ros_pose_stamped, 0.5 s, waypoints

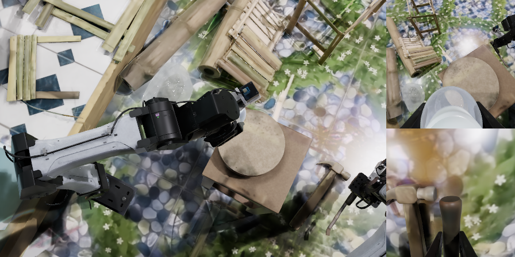R 369 -433 98, 17 -5 -98, -24 -97 1, 23. L 278 49 563, 56 -36 -75, -56 -82 -4, 59. Camera 33 27 1363, 21 10 -97, 44 -90 0
right_pose: {position: {x: 0.3694, y: -0.4327, z: 0.0978}, orientation: {x: 0.989, y: -0.119, z: 0.086, w: 0.017}}
right_gripper: {position: 0.0227}
left_pose: {position: {x: 0.2783, y: 0.0490, z: 0.5632}, orientation: {x: 0.890, y: -0.282, z: 0.345, w: 0.090}}
left_gripper: {position: 0.0591}

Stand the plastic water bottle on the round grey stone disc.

right_pose: {position: {x: 0.3573, y: -0.4370, z: 0.0447}, orientation: {x: 0.990, y: -0.120, z: 0.075, w: 0.012}}
right_gripper: {position: 0.0000}
left_pose: {position: {x: 0.2759, y: -0.0069, z: 0.5525}, orientation: {x: 0.861, y: -0.347, z: 0.346, w: 0.138}}
left_gripper: {position: 0.0484}
